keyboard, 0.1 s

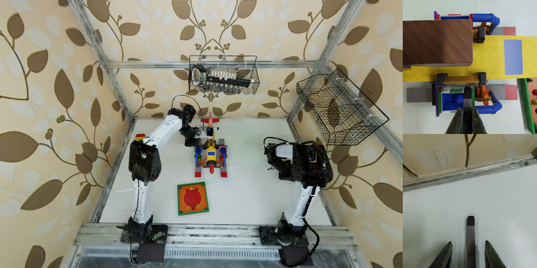R 479 841 388, 74 64 -20, -27 2 -96, 33. L -27 713 514, 44 90 -3, -2 -2 -100, 9. Camera 871, -2 77 64, 100 2 0

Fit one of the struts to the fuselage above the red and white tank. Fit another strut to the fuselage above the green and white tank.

R> d1 f1 L> x9
